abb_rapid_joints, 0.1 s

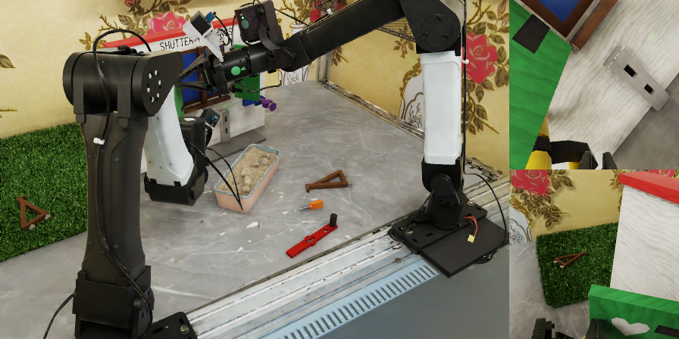R joints 31 105 72 15 -37 -11, 386 64 238, 32 92 -24, 95 -33 2, 0. L joints -41 114 36 63 -32 39, 401 92 88, 97 -11 -22, -23 -67 -71, 10. Camera -355 291 545, 73 -39 -56, -47 -88 0
T_ROB_R: MoveAbsJ [31.4,104.6,72.0,15.2,-36.6,-11.4], vmax, fine, tool0;
T_ROB_R: g_MoveTo 0.0;
T_ROB_L: MoveAbsJ [-40.7,113.6,35.8,62.9,-31.9,38.5], vmax, fine, tool0;
T_ROB_L: g_MoveTo 10.0;

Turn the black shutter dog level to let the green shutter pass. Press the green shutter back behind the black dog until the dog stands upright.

T_ROB_R: MoveAbsJ [31.2,106.3,73.2,14.7,-35.6,-10.5], vmax, fine, tool0;
T_ROB_L: MoveAbsJ [-38.0,110.1,30.3,62.3,-30.4,24.0], vmax, fine, tool0;
T_ROB_L: g_MoveTo 9.3;
